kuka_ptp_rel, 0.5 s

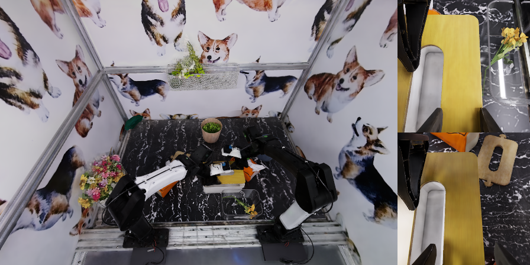R joints 17 95 71 -50 -40 -65, 300 -97 147, 0 68 -73, 100 -1 -1, 59. L joints -46 93 66 -31 28 36, 219 -34 141, -1 -66 -75, -100 0 1, 41. Camera -122 60 896, 64 -1 -77, -3 -100 -1

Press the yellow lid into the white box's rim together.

R: PTP_REL {A1 -0.02, A2 0.01, A3 0.04, A4 -0.12, A5 -0.01, A6 -0.04}
R: GRIP(60.2)
L: GRIP(27.7)
